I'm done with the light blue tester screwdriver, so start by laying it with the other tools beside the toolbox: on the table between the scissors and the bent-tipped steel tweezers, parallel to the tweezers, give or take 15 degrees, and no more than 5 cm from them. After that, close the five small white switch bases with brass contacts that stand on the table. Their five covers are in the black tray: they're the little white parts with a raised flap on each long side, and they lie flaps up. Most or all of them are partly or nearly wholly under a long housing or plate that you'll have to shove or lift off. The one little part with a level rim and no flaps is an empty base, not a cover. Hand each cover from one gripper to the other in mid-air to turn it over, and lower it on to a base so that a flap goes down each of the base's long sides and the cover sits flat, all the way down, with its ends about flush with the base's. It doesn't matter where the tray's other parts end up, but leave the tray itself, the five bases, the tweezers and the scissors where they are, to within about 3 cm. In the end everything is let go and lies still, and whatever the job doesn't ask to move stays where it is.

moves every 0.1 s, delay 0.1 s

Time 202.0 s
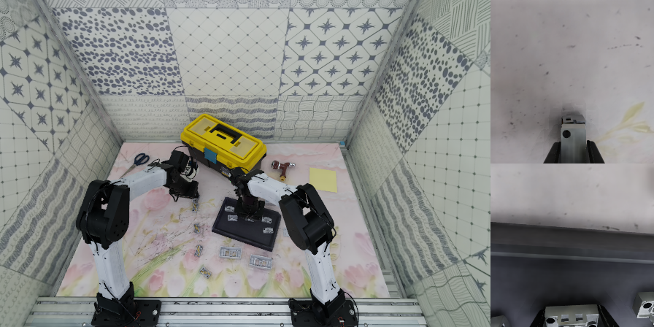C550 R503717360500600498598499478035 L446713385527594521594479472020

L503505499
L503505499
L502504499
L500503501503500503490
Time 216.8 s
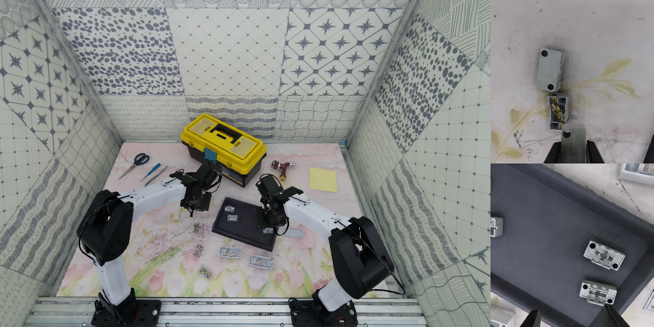C550 R515704349479597516597518516048 L452708370490595529598514489019

R512505490489510488500 L490498496499499506490
R511505489490510488500 L492500495499499505490
R512505488490509488500 L493500495498499504490
R511505488490509488500 L495500495498500503490
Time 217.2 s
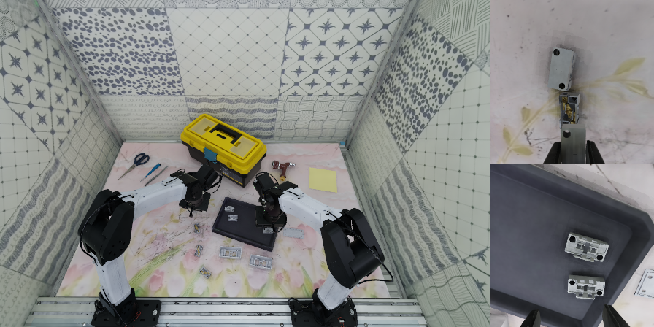C550 R517706349490599508599510504048 L450707370485594529598519489019

R510503489491508489500 L497500496
R508501490493505492500
R506499490496502494500
R505498491497501496500
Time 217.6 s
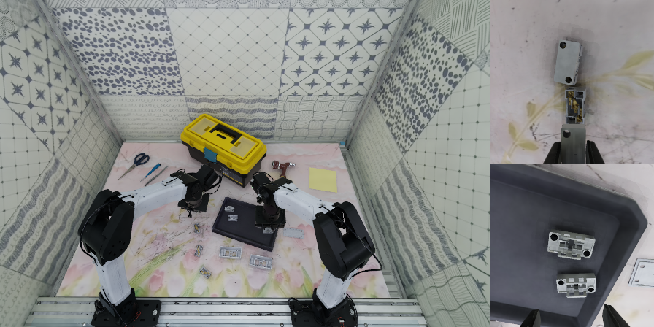C550 R519708348497600501600503496048 L448707369483594528597521489019

R503498492498500497500
R502498493498499497500
R502498495
R501498497
